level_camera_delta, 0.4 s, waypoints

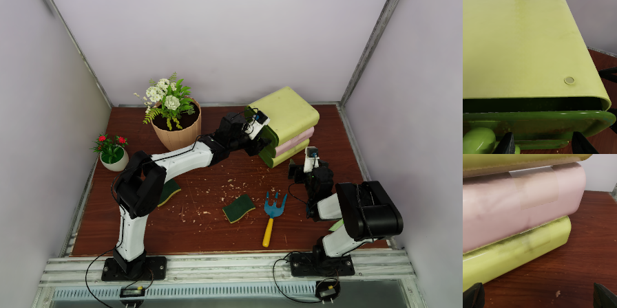R 272 827 519, -2 34 94, 100 -4 3, 89. L 112 728 559, 77 43 47, 53 -1 -85, 46. Camera 920, -1 83 56, 100 1 0

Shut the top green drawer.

R500500500 L511498505502498498499
